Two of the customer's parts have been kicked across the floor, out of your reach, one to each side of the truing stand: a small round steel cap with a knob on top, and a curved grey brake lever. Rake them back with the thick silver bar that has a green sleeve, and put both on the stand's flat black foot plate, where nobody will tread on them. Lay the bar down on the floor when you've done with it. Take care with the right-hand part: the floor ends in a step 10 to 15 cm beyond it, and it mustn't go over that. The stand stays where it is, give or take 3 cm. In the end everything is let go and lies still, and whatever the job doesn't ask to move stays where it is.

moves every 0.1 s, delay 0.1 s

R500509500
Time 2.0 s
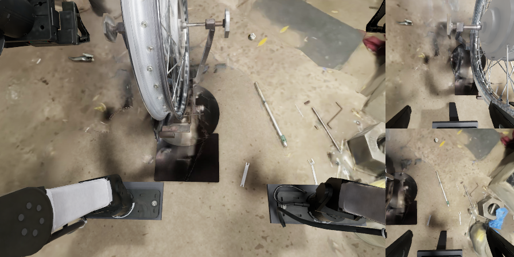C569 R585574320503589546600500495092 L437573324503589545600498497092

R500518500500498500500
R501538501501496501493
R500550501503493501493
R501562503502490502492
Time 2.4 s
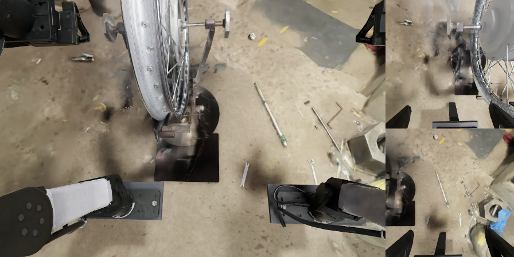C569 R586587322502589546600500496085 L437573324503589545600498497092

R500567506501487503495
R502569511500486503493
R502569514500485503495
R504572518500484504493
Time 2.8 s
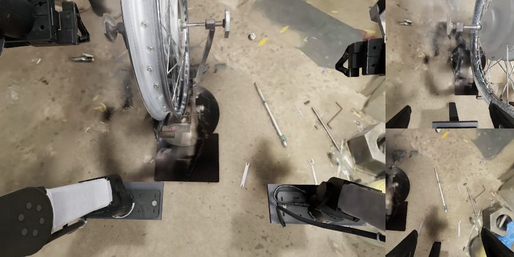C569 R589611326497588548600500506077 L437573324503589545600498497092

R504574517499483504495
R503574516499483504494
R502573515500483504500
R500573511500484504493
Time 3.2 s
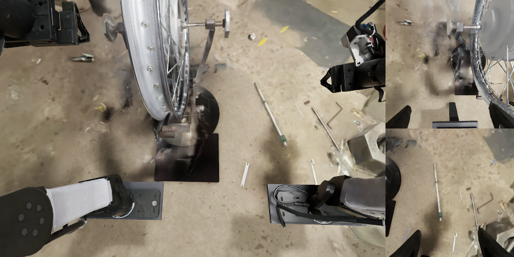C569 R593637333488588546598502520069 L437573324503589545600498497092

R499574508501485504495
R495573500501487504492
R492573493502488504494
R486568481502491503492
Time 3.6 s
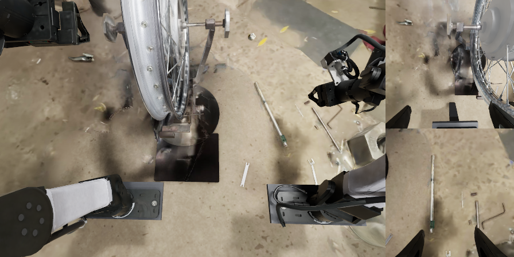C569 R594666335482586547595502532057 L437573324503589545600498497092

R482564472503494503494
R476556460502498503492
R474550453502501503495
R474543452500502504495
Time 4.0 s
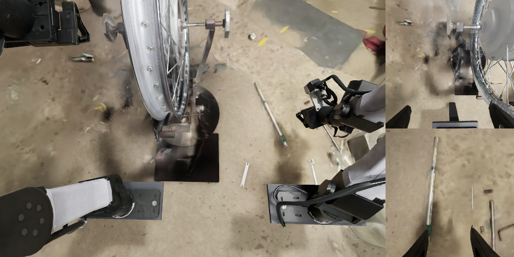C569 R588685324483583553594497534048 L437573324503589545600498497092

R475540455499504504500
R480532466499504504500
R484527473498504504500
R490519486498502503500
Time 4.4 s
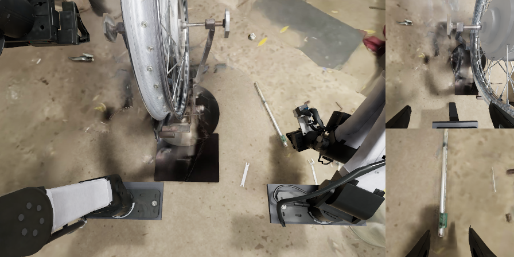C569 R583695313484582555595498530046 L437573324503589545600498497092

R494513495
R496507500
R498503503
R498502504
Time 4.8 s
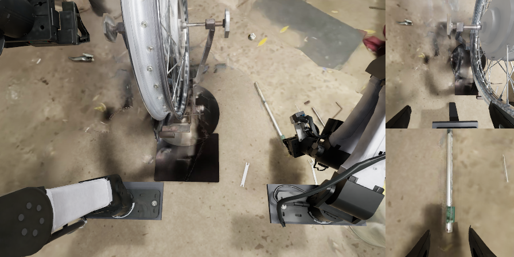C569 R582697311483583553596500529046 L437573324503589545600498497092

R498501504
R498501504
R498501504
R499501504
R499501503
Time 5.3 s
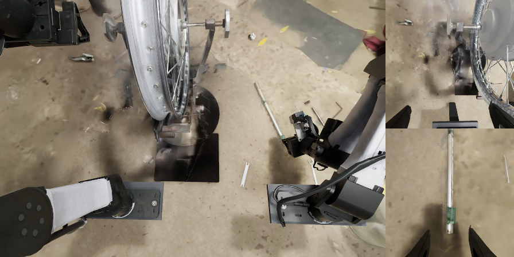C569 R581697312483583553596500530046 L437573324503589545600498497092

hold
hold
hold
hold
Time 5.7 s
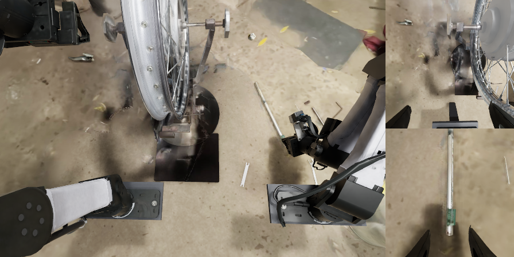C569 R581697312483583554596500529046 L437573324503589545600498497092

R500502502
R499504504
R498506505
R498507504
R499508503
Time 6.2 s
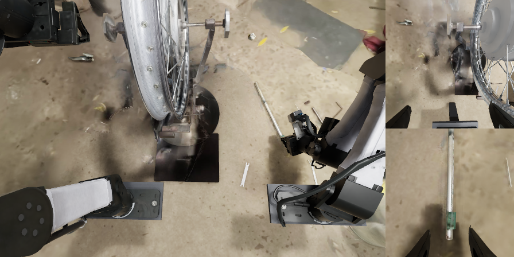C569 R581699314483582554595500530046 L437573324503589545600498497092

R500507503
R500507502
R500508501
R500508500
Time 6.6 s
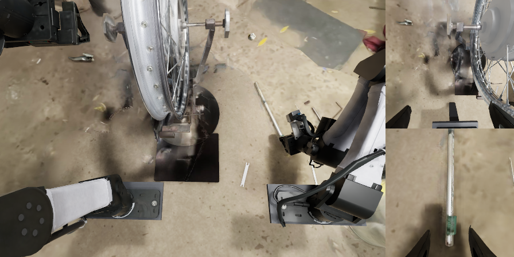C569 R580702315483582554595500530046 L437573324503589545600498497092

R500508499
R501507500
R501507500
R500508500
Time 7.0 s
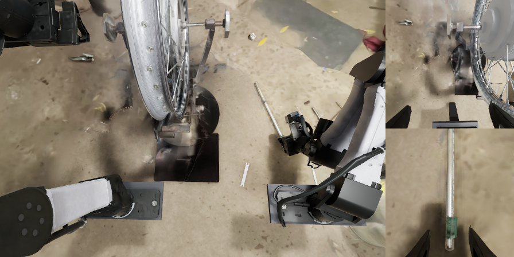C569 R580705315483583554595501530046 L437573324503589545600498497092

R500508500
R500508499
R501508499
R501508499
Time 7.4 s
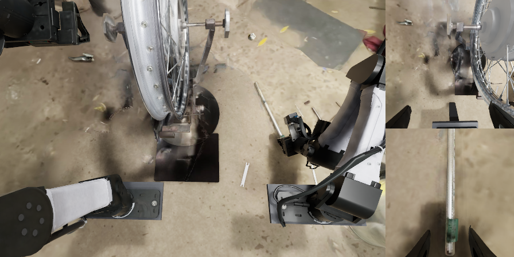C569 R580707315483583554595501530046 L437573324503589545600498497092

R501508499
R501508499
R501508500
R501507500
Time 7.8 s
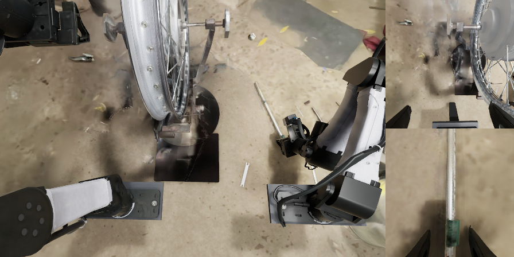C569 R580710315483583554595501530046 L437573324503589545600498497092

R501507499
R501508499
R501508499
R501506498
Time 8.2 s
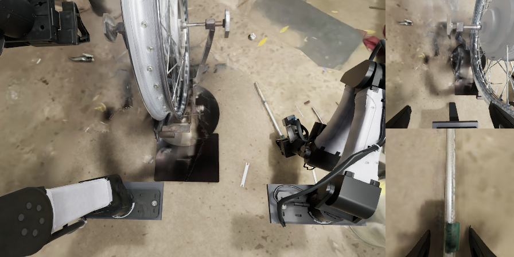C569 R580711315483582555595500530046 L437573324503589545600498497092

R500500500500500500500
R500500500
hold
hold
R500500500500500500460
